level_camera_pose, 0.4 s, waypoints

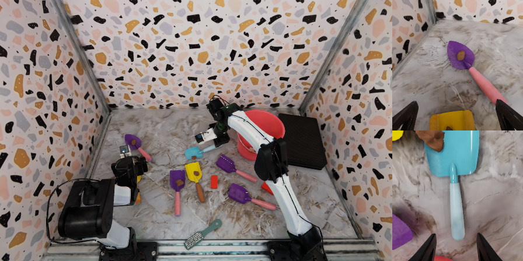R 96 792 601, -15 98 14, -35 -18 92, 50. L -294 791 491, -25 43 87, 96 1 27, 93. Camera 871, 0 76 65, 100 0 0
R524698400485598514465482592050 L427698373475543587596501527093

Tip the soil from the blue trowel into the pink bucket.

R527702402491598515463483591050
